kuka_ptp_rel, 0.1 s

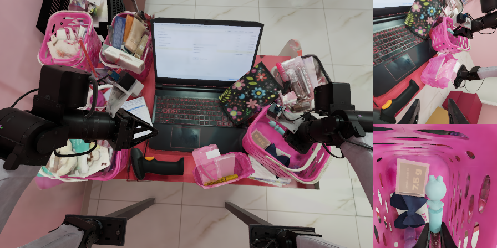R joints -1 93 74 -62 -5 -54, 322 -301 120, 14 9 -99, 79 -60 6, 15. L joints -18 85 88 -64 43 -3, 282 95 286, 13 -76 -64, -50 -60 62, 38. Camera 170 -7 735, 28 3 -96, 4 -100 -2

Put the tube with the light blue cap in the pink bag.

R: PTP_REL {A1 0.93, A2 0.56, A3 4.79, A4 -5.00, A5 -0.46, A6 -0.80}
R: GRIP(10.8)
L: GRIP(38.2)
